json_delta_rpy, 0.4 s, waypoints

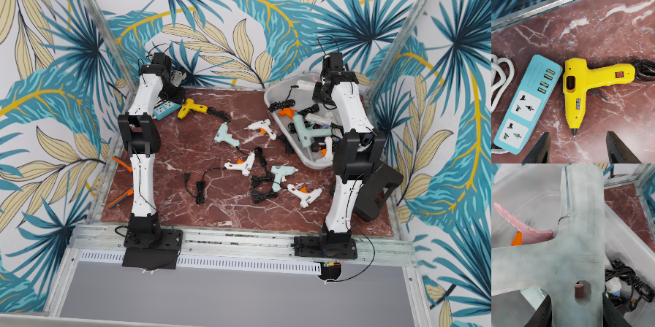R 521 -302 202, 52 -16 -84, -24 -97 4, 40. L 574 297 107, 37 -11 -92, -30 -95 -1, 50. Camera -188 -31 951, 48 2 -88, 5 -100 0

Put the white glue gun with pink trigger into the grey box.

{"right": {"position": {"x": 33.3, "y": -32.2, "z": -12.2}, "rotation": {"roll": 0.6, "pitch": -8.2, "yaw": -2.8}, "grip": 0.00}, "left": {"position": {"x": 0.0, "y": 0.0, "z": -0.9}, "rotation": {"roll": 0.0, "pitch": -0.1, "yaw": 0.2}, "grip": 0.53}}
